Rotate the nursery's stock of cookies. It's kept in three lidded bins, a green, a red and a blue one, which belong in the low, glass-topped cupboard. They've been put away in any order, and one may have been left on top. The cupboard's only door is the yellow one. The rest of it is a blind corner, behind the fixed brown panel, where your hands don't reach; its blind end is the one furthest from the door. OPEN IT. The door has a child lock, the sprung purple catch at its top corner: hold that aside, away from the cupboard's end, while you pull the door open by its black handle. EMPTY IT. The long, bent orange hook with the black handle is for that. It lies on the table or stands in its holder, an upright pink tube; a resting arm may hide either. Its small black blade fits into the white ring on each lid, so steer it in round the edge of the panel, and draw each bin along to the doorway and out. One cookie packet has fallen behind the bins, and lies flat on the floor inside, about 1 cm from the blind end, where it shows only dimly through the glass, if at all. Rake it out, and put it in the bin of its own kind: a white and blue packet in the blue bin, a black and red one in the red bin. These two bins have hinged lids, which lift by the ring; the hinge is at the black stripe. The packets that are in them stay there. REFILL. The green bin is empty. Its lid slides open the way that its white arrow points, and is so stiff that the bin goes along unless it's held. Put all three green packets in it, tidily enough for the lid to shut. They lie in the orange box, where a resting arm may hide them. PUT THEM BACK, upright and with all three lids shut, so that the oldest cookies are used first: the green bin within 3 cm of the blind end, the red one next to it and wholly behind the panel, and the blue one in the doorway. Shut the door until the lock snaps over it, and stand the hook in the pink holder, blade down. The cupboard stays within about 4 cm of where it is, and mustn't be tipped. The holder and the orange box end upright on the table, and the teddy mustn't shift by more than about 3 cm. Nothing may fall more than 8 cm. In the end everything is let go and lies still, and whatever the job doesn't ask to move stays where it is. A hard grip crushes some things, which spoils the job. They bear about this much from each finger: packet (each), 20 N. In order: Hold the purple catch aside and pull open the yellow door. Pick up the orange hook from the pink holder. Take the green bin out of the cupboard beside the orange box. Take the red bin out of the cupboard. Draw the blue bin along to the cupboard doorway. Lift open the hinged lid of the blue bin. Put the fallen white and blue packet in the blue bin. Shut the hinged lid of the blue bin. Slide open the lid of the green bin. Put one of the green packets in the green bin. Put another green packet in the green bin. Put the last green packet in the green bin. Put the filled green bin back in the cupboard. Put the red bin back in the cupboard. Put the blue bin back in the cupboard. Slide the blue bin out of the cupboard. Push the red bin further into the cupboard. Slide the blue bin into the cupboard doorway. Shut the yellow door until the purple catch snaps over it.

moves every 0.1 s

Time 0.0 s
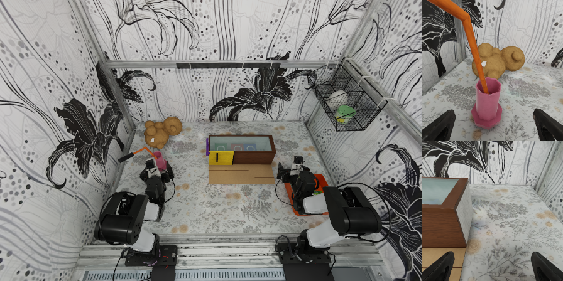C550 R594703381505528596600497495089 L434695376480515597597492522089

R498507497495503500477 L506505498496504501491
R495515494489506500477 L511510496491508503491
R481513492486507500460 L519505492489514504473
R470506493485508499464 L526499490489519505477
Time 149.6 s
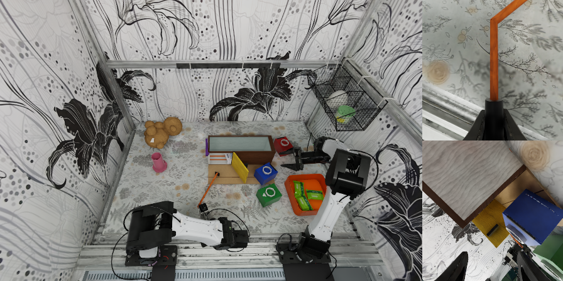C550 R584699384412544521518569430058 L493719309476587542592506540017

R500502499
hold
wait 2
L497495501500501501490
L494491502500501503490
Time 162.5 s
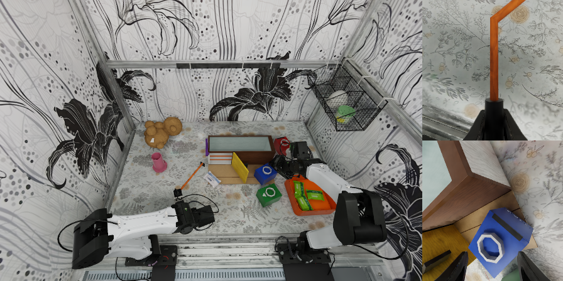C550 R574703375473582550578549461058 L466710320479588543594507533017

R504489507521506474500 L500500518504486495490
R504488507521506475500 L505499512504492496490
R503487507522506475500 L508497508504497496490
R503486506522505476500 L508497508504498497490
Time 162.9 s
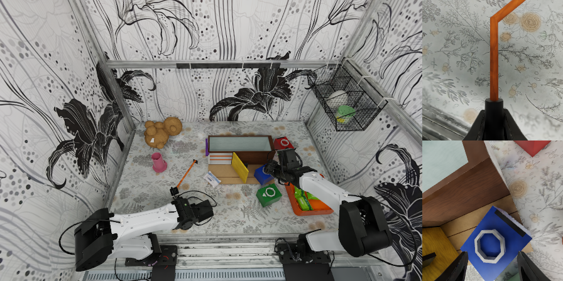C550 R571705373490580559588534468058 L465711322476588541591506540017

R503486505522505476500 L508497508504498497490
R503485506523505476500 L508497508504498497490
R502485506523505477500 L507497507503499497490
R503484506522505478500 L506496506503499498490
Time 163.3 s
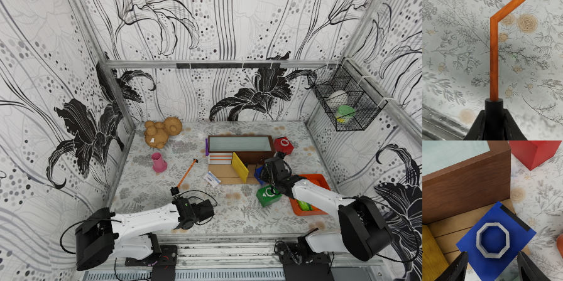C550 R567706371505572570595518475058 L466711323478588542591503541017

R505484507519506483500 L504497504
R506486507516506486500 L501498503
R506489505513506489500
R504492502512504489500
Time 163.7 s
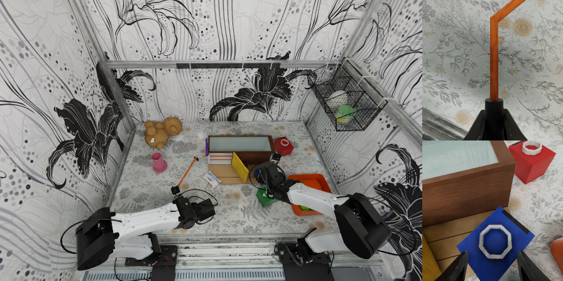C550 R567706371514563576597508476058 L467710324478587544591501542017

R503493501511503490500
R502494500511503490500
R504492502510504493500
R505491503509504495500
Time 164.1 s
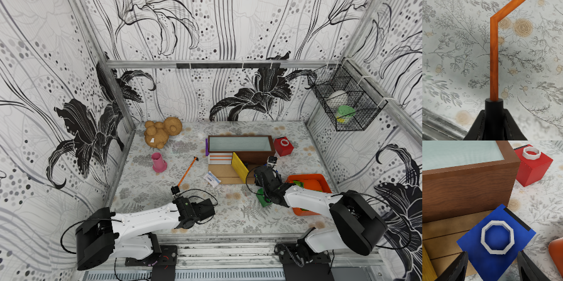C550 R566707370518559578597501477058 L467710324478587544591501542017

R506489504508504497500
R505490504507503498500
R505491503506503498500
R505492503506503498500
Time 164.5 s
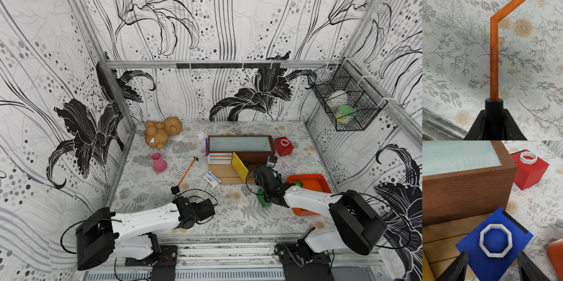C550 R566706371520557580597500476058 L467710324478587544591501542017

R504493502505503499500
R502494501504502499500
R501495501
R500497500
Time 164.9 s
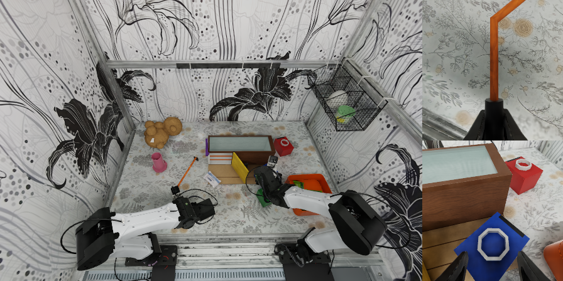C550 R567705371522554581596500474058 L467710324478587544591501542017

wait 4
R499500502
R499500505500499501500
R500503509
R501506512
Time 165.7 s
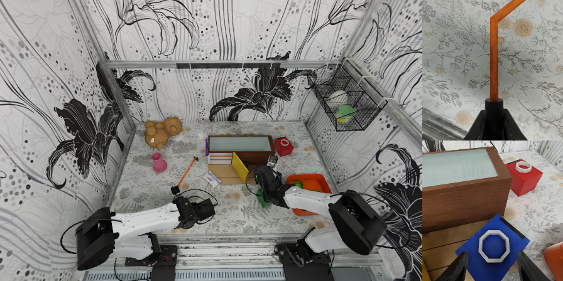C550 R567704372522552582597500474058 L467710324478587544591501542017

R500508512500498501500
R501509511
R501508510
R502509510
